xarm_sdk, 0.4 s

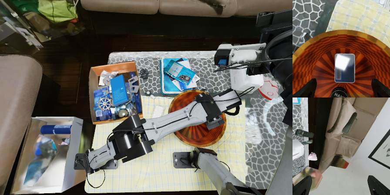R 314 -283 466, 90 -16 -41, 44 29 85, 92. L 207 -287 117, 18 -42 -89, -93 -37 -1, 91. Camera 54 1 736, 34 -1 -94, -1 -100 1
right.set_servo_cartesian([313.8, -283.5, 466.1, 115.9, 19.3, 89.3])
right.set_gripper_position(849)
left.set_servo_cartesian([206.7, -287.0, 117.5, -179.4, -26.8, -68.3])
left.set_gripper_position(843)

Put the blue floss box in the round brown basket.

right.set_servo_cartesian([313.9, -283.4, 466.1, 115.9, 19.3, 89.3])
right.set_gripper_position(850)
left.set_servo_cartesian([194.5, -259.2, 188.7, -179.5, -33.6, -68.7])
left.set_gripper_position(850)
